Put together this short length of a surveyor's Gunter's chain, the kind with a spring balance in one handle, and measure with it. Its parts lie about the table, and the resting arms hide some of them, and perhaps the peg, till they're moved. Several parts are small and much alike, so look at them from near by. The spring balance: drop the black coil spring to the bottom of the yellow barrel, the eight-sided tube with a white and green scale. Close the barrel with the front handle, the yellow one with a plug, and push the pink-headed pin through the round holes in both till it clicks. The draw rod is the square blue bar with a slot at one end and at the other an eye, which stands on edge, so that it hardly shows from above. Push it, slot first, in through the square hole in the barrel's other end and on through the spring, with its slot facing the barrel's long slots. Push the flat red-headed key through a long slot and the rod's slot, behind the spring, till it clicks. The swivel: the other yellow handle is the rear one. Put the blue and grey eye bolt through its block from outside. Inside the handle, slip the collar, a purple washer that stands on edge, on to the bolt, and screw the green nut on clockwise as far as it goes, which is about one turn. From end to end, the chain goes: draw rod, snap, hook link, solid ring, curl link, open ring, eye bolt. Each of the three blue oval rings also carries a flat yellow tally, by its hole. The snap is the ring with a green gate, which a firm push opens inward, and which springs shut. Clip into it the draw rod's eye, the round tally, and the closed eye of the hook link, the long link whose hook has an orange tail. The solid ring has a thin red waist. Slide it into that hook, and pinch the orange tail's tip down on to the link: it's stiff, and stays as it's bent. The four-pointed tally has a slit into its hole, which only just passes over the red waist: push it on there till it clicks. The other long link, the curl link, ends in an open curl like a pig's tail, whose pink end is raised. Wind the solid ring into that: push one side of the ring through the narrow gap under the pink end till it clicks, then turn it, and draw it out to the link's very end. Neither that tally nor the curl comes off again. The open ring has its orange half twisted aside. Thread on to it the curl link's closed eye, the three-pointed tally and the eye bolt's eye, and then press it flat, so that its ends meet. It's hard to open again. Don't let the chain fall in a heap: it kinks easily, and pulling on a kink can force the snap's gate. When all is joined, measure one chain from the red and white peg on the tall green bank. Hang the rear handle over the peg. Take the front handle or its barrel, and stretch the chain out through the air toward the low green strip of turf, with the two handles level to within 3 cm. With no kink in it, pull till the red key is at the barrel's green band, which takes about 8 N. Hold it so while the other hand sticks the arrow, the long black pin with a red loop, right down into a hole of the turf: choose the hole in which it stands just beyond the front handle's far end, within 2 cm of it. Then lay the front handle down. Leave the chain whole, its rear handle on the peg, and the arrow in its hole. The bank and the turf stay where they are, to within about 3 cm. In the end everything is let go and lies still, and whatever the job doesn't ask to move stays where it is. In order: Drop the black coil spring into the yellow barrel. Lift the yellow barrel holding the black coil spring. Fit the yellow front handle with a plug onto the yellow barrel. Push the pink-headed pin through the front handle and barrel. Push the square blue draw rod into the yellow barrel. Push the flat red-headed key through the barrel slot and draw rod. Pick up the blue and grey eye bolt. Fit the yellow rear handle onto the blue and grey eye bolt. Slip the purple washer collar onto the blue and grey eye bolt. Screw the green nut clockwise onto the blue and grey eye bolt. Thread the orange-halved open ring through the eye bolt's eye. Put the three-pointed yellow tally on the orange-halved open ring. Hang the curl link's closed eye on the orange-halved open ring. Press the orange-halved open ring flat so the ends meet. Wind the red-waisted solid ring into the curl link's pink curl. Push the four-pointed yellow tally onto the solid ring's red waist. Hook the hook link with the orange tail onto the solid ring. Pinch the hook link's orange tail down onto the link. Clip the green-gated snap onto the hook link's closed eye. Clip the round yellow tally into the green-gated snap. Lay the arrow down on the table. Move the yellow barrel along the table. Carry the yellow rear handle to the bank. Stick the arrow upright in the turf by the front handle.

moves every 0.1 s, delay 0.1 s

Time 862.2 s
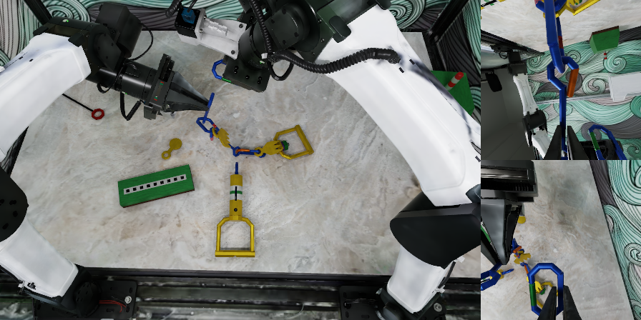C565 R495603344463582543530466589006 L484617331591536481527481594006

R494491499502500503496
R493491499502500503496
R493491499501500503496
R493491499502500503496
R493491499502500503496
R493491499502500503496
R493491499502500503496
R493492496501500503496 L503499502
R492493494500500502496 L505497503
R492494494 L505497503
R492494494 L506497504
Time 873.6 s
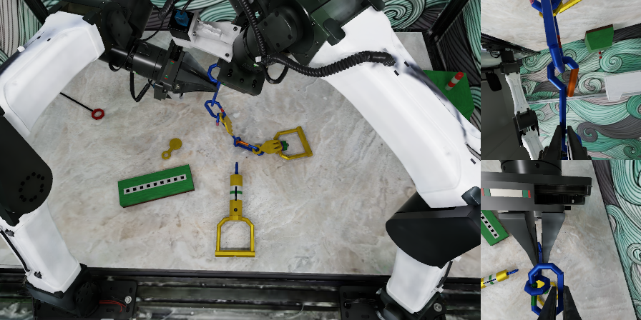C565 R493603342463583542530468590006 L488615339591535480528482594006

R499496501 L512499494
R499496501 L511499495
R499496500 L511499496
R499496500 L511499496
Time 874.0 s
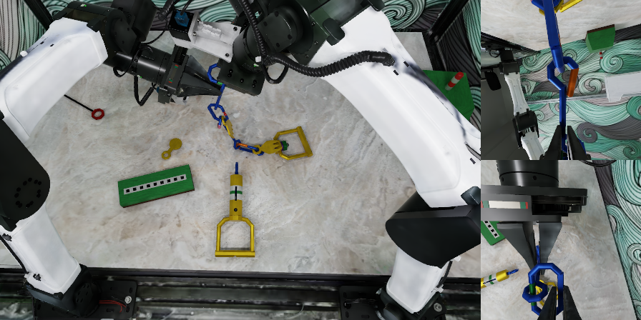C565 R493603342463583542530468590006 L490615338592535480528482594006

R499496500 L509498496
R498496500 L508498496
R499496500 L506497497
R499496500 L504497497
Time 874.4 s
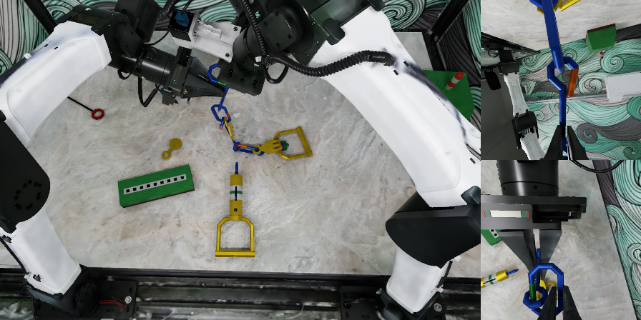C565 R493603342463583542530468590006 L491616338592534480528482595006

R499496500 L504497497
R499496500 L504497497
R499496500 L504497496
R499496500 L504497496
R499496500 L504497496
R499496500 L504497496
R499496500 L504497496
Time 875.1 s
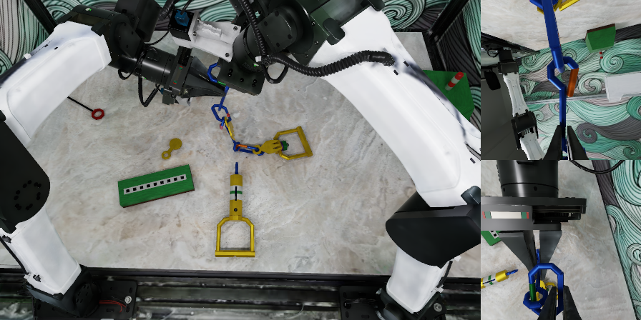C565 R493603342463583542530468590006 L491616338592535480527482595006

R499496500 L503497497
R499496500 L502497497
R500496500 L501497498
R500496500 L501497498
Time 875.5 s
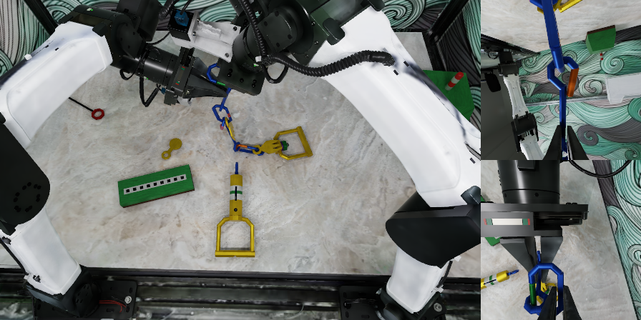C565 R493603342462583542530468590006 L492616338591536480528482594006

R500496501 L501497498
R500496500 L500497498
R500497500 L500497498
R501497500 L500497498
R500497500 L500497498
R501497500 L500497498
R501497500 L500497498
R501497500 L500497498501501500514
R501497500 L500497498501501500511
R501497500 L500497498500501500508
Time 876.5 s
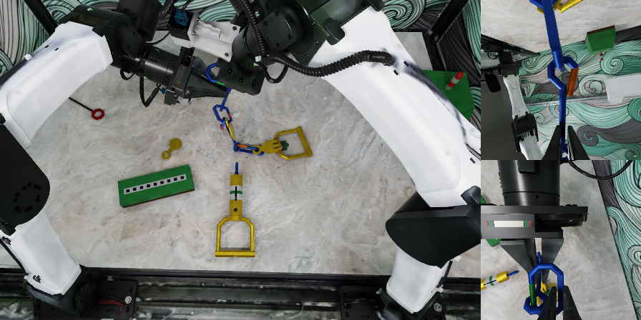C565 R492603341461582541529469590006 L492616338591537481528482594016

R503497502502502499496 L500496498
R505497504503503499496 L501496497
R506497505503503499496 L501496497
R507497505503503499496 L489493500
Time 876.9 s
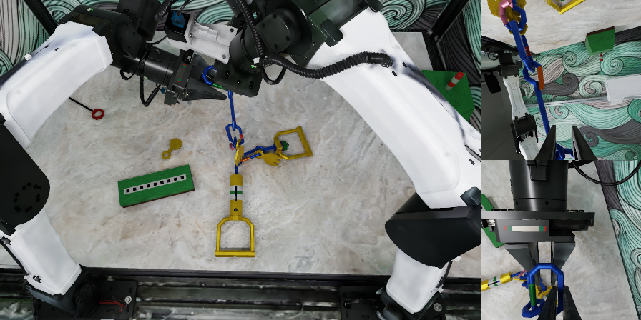C565 R491603341460582540528470591006 L492616338591537481528482594016

R507497506503503499496 L478490503
R507497506503503499496 L470493504504502501500
R507496506503503499496 L464504506506504504500
R507496506503503499496 L475524501509508508500
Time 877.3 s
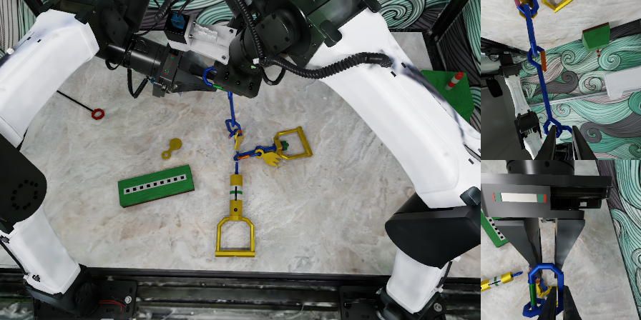C565 R491603340460583539528470591006 L485611340591539484528473592016

R507495506504504499496 L487537497511512511500
R507495506504504499496 L493542494514514512500
R507495507504504499496 L494542496516514513500
R507496506504504499496 L494543497517515513500
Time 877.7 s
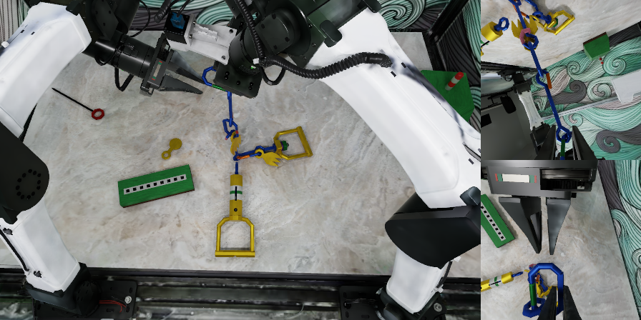C565 R491603340460583539528470591006 L481618341585550484539461583016

R507496507504504499496 L493545497516516514500
R508496506504504498496 L492543499517517514500
R508494506504504499496 L492543500517518514500
R508494506504504499496 L491544500516518514500
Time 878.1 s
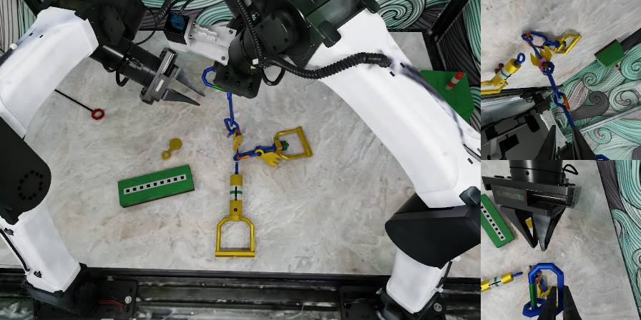C565 R491604340460583539528470591006 L478626340575564484555452568016

R508494506504504499496 L490545500515519515500
R508494506504504499496 L488544500515520515500
R508494506504504499496 L488542500515520515500
R507494506503503499496 L487541500514521515500
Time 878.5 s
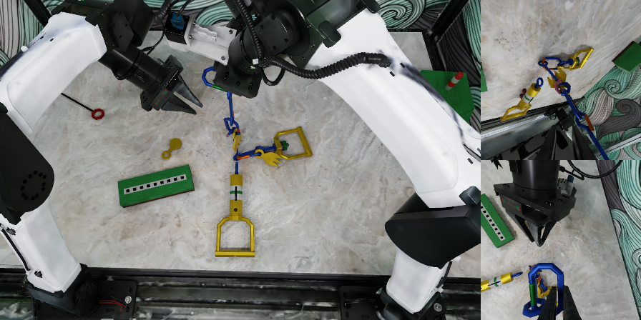C565 R491604341460583540528469591006 L475635341564576486571449548016

R507494505503503499496 L486540500513522515500
R505495503502502499496 L486538500513523515500
R505495503 L485539500512523515500
R504495502 L484538499510523516500
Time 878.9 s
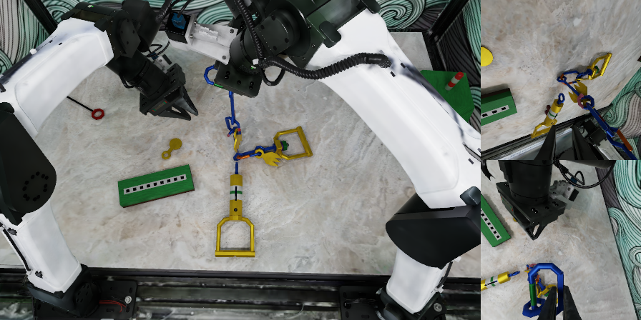C565 R492603341462583541529468590006 L471642342551585489585453524016

R504495502 L484537500510524516500
R504495502 L483535500509524516500
R504495502 L483535499509525516500
R504495502 L482534499508525517500
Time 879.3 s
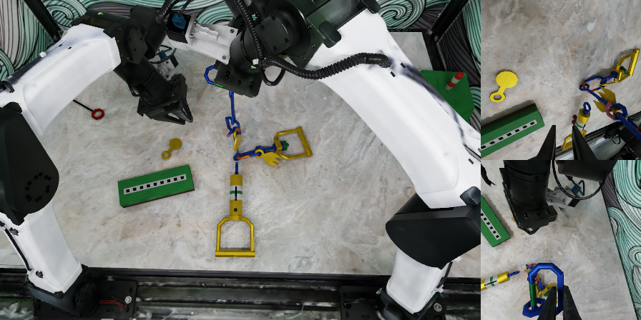C565 R492603341462583542529468590006 L466649343535593493593465497016

R504495502 L482533500507526517500
R503495501 L481531501506526517500
R502495501 L481530501505526517500
R502495500 L485526498502520513500
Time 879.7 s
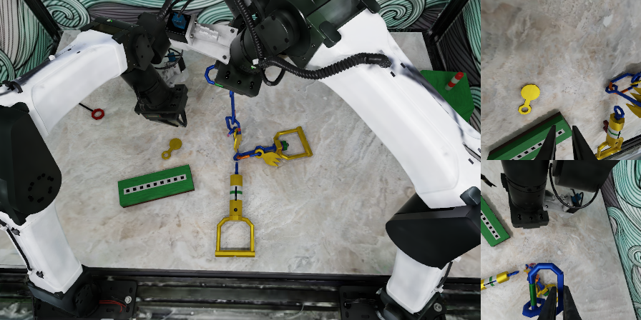C565 R492603342462583542529468590006 L462653344522597497594477476016

R502495501 L487525497501519513500
R502496500 L488523497500517512500
R502496500 L488522497500517512500
R502496500 L491520497498513509500
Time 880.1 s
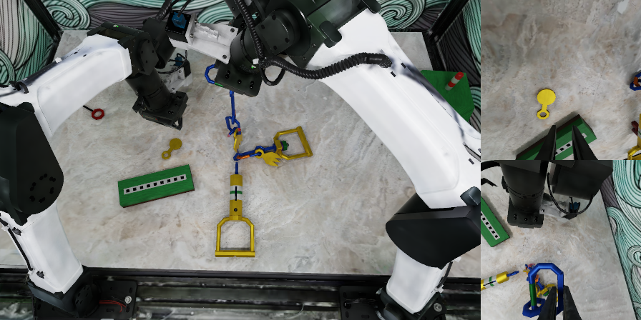C565 R492603342462582542529467590006 L459656345513599500591488461016

R502496500 L491520497498513509500
R502496500 L491520497498513509500
R502496500 L490521496498514511500
R502496500 L490521496497514511500
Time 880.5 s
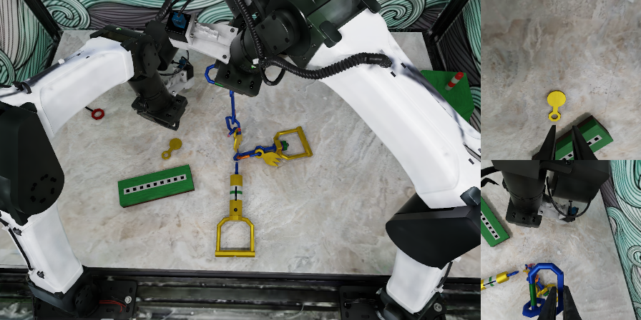C565 R492603342462582542529467590006 L457657346507600502587495452016

R502496500 L492518495496511508500
R501496500 L494517495496508506500
R501498500 L496516494495505504500
L497516494495504504500
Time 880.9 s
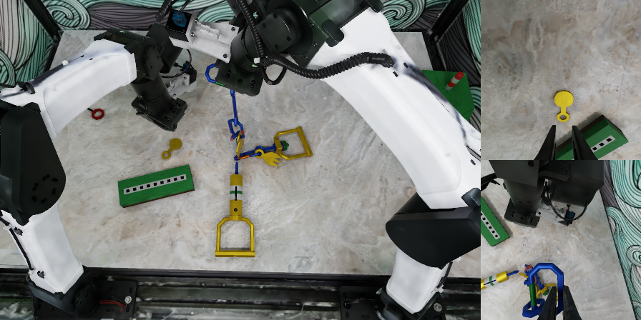C565 R492602341462582542529467590006 L456658346502600503584500446016

L498514494495503503500
L498514494494503503500
L498514493494503503500
L498514493494503503500
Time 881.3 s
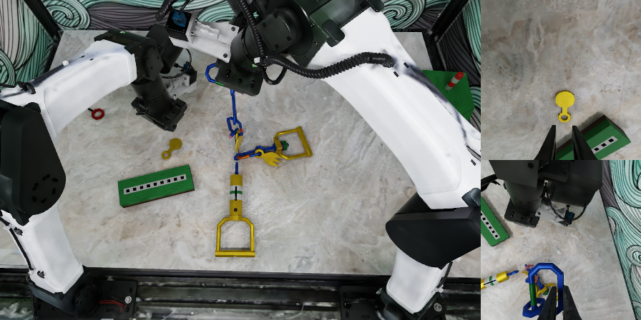C565 R492602341462582542529467590006 L456658346502600504584500445016

L498514494494502503500
L498514493494502503500
L498514493494502503500
L498514494494502503500
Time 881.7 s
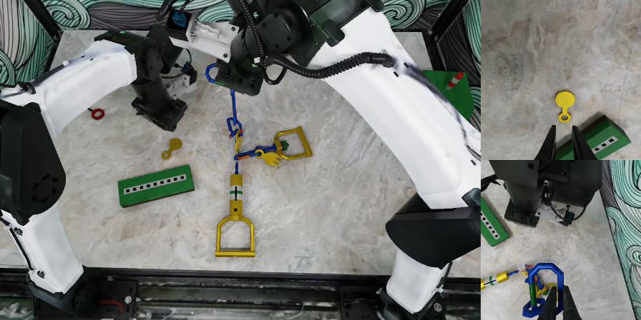C565 R492602341462582542529467590006 L456658346502600504584500445016

L498514494494502503500
L498514494494502503500
L498514494495502503500
L498513494495502503500
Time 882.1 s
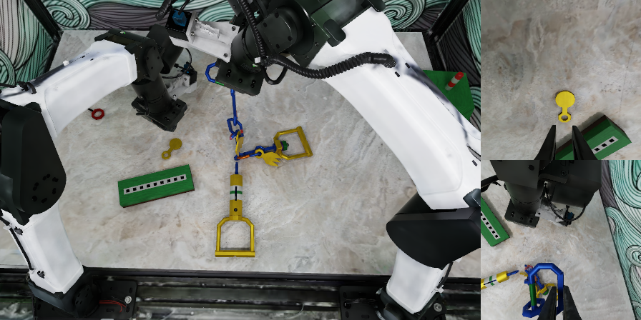C565 R492602341462582543529467590006 L456659346502600503584500445016

L499511495495502502500
L499509495496502502500
L500509495496502502500
L500508495496502501500
L500508496496502501500
L500508496496502501500
L500508496496502501500
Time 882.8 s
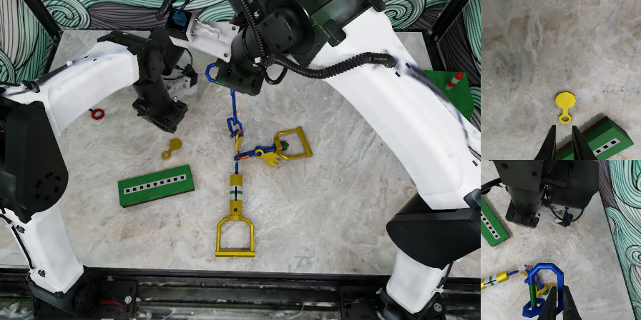C565 R492602341462582543529467590006 L455660346501600502583500445016

L500508496497502501500
L500507496497501501500
L500507496497501501500
L499508495496501501500
L499508495496501501500
L499507495496501501500
L500508495497501501500
L500507496497501501500
L500516494497501501528
L500525492497501501528
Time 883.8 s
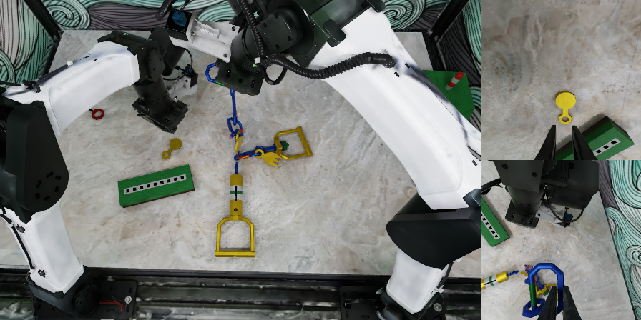C565 R492602341462582543529467590006 L455660346501600502583500444027

L499531491496500501516
L501529493
L502524496
L502519498
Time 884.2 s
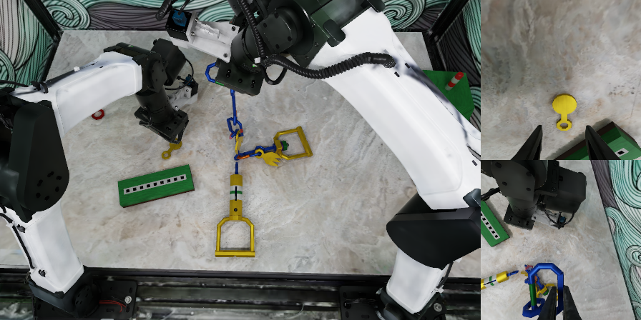C565 R492602341462582543529467590006 L455667344500600501583500444043

L502518497
L501518497
L501519495
L500520495497500501500
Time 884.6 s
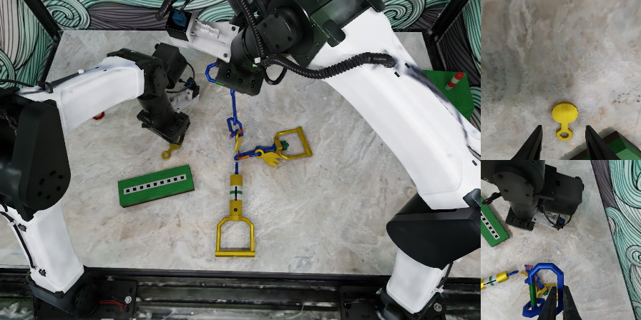C565 R492602341462582543529467590006 L455669344501600502583500444043

L500520495497500501500
L500519495497500501500
L500516495497500501500
L500513495497500501500
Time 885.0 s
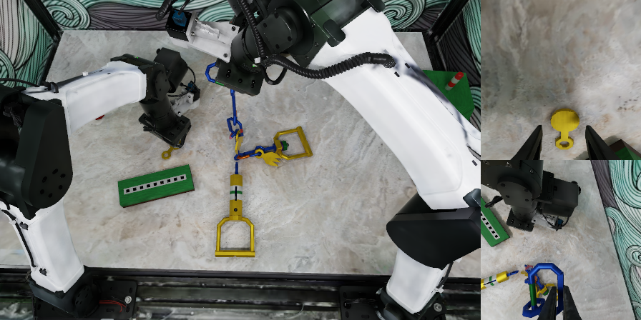C565 R492602341462582543529467590006 L455672344501600502583500444043

L500511495497500501500
L500510494496500502500
L500510493496500502500
L499510493496500502500
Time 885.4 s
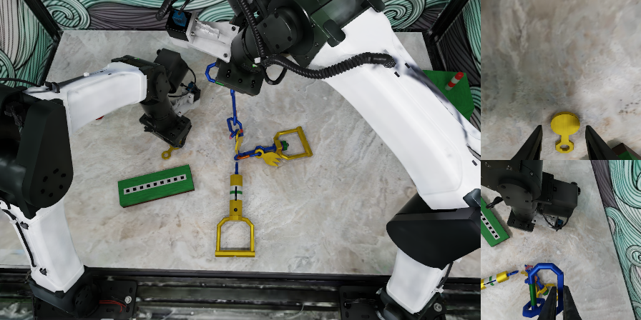C565 R492602341462582543529467590006 L456673345501600502583500444043

L499509494496500502500
L499509494496500501500
L499509494496500501500
L499509494496500501500
L499509494496500501500
L499509494496500501500
L499508495497500501500
L499505497
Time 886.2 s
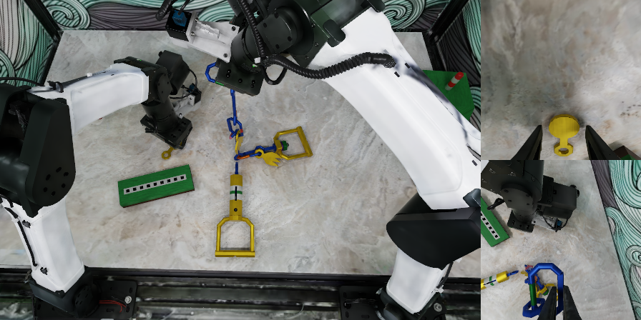C565 R492602341462582543529467590006 L455674344500600501583500444043

L500502498
L500501498
L500501498
L500501498
L500501498
L500501498
L500501498
L500501498
L500501498
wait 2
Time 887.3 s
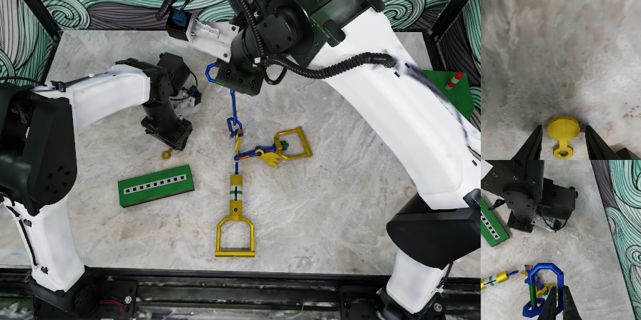C565 R492602341462582543529467590006 L455675344500600500583500444043

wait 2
L500500500500500500460
L500500500500500500460
L500500500500500500469
L500500500500500500469
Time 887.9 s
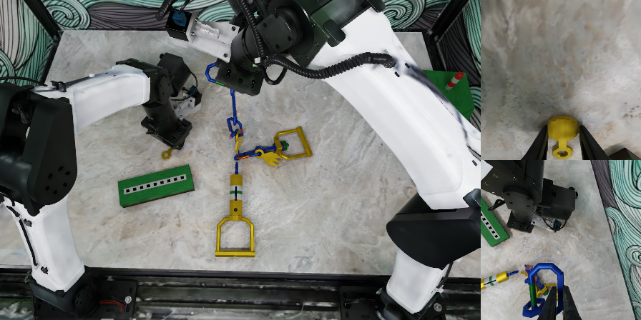C565 R492602341462582543529467590006 L455675343500600500583500444031

L500500500500500500469
L500489500
L500478500
L503471498498493496490
L507465498497487491490
L511466497496481487490
L514468495495478484490
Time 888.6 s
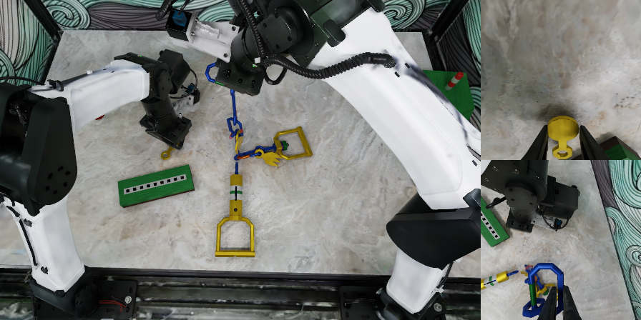C565 R492602341462582543529467590006 L457671341504600493588493453031

L516468495494476483490
L516466497494475483490
L517464498493475483490
L517463498493475482490
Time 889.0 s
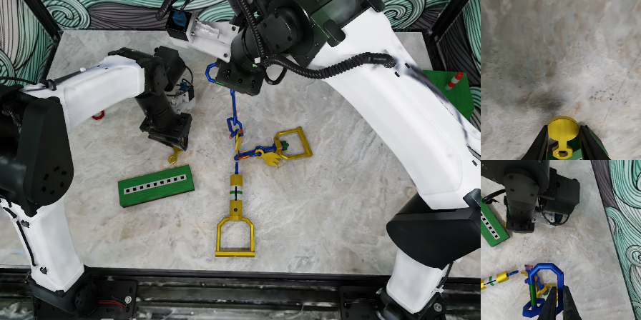C565 R492602341462582543529467590006 L461668338516598486594480473031

L517462498492475482490
L517461498492475482490
L517460498491476483490
L517458498490476483490
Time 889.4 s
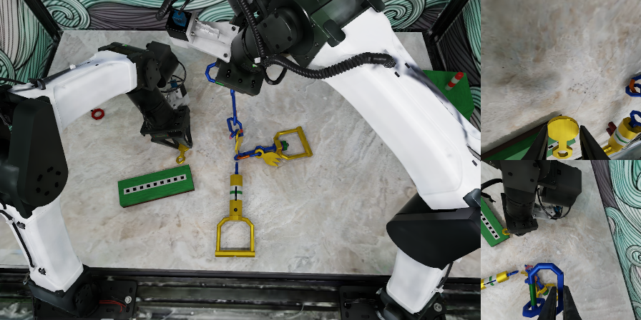C565 R492602341462582543529467590006 L465663336532593481594467498031

L516457499489477483490
L516456499488477483490
L515455499488477483490
L515454498487478483490
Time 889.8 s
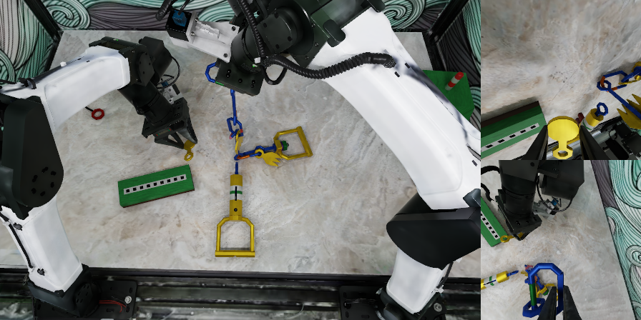C565 R492602341462582543529467590006 L469657334546585477588459524031

L514452498486478483490
L514451499486478483490
L513450499485479483490
L512449499485480483490
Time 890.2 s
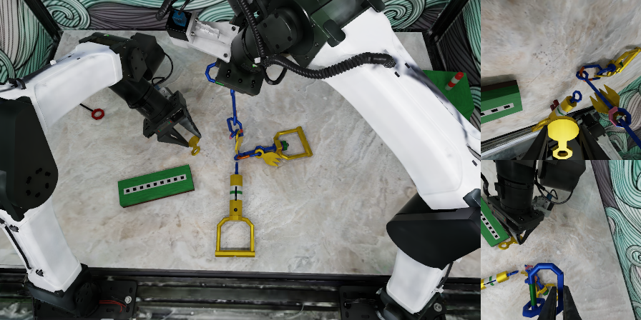C565 R492602341462582543529467590006 L473649333562574474574456551031

L511448500484480483490
L510447500483481483490
L509446500482481483490
L508444500482482483490
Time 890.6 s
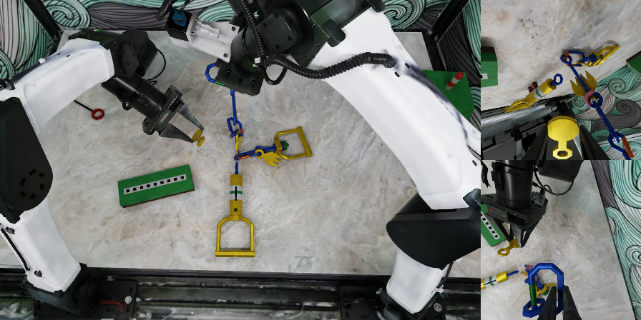C565 R492602341462582543529467590006 L475642332572564474560460569031

L507444499481483483490
L506442500481483483490
L505442500480484482490
L504441500480484482490
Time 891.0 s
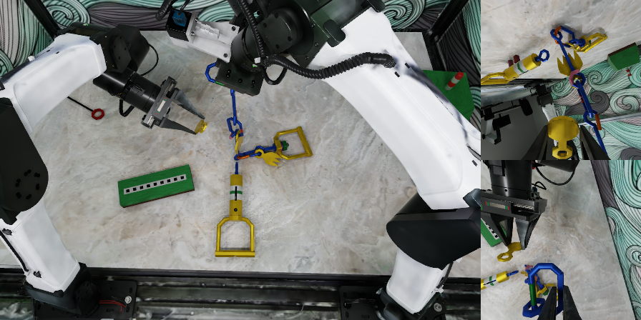C565 R492602341462582543529467590006 L477633332582550474545471585031

L509441500481486482490
L514442499482488483490
L515451500488492486490
L513460501494495489490
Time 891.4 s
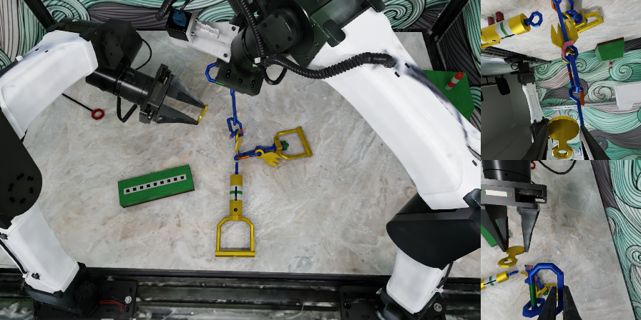C565 R492602341462582543529467590006 L479624333590537477530485594031

L513468501499497492490
L512471500502498493490
L511472500503499493490
L510473499503499494490
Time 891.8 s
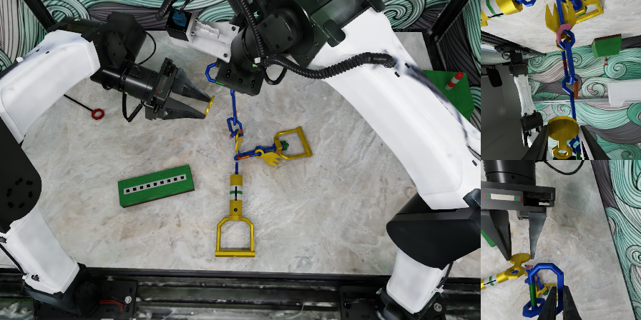C565 R492602341462582543529467590006 L483621334591535478528487595031

L507477498502500494490
L504478498503500494490
L501478497503500494490
L501478497503500494490
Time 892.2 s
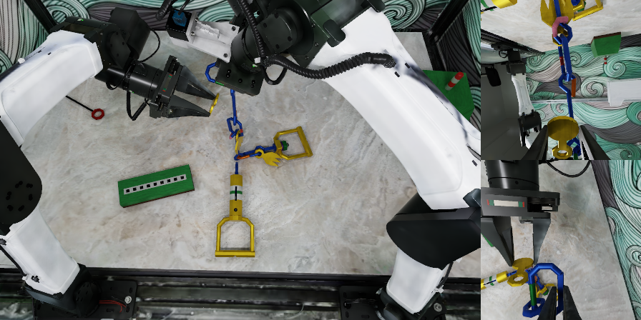C565 R492602341462582543529467590006 L485621334591534478528488595031

L501478497503500494490
L501478497503500494490
L501478496503500494490
L501478496503500494490
